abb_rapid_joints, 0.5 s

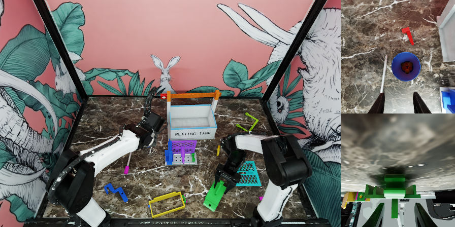R joints 14 105 54 -68 -28 40, 155 -181 41, -54 35 -77, -55 -84 1, 42. L joints -34 91 66 -39 -28 -26, 348 158 144, 57 16 -81, 3 -98 -18, 37. Camera -136 48 887, 64 -1 -76, 0 -100 1
T_ROB_R: MoveAbsJ [14.5,105.1,54.2,-68.1,-27.6,40.2], vmax, fine, tool0;
T_ROB_R: g_MoveTo 41.6;
T_ROB_L: MoveAbsJ [-34.0,91.2,65.9,-38.5,-27.8,-26.3], vmax, fine, tool0;
T_ROB_L: g_MoveTo 37.4;

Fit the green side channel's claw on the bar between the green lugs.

T_ROB_R: MoveAbsJ [14.9,104.5,53.4,-67.0,-28.9,41.9], vmax, fine, tool0;
T_ROB_R: g_MoveTo 40.5;
T_ROB_L: g_MoveTo 38.4;
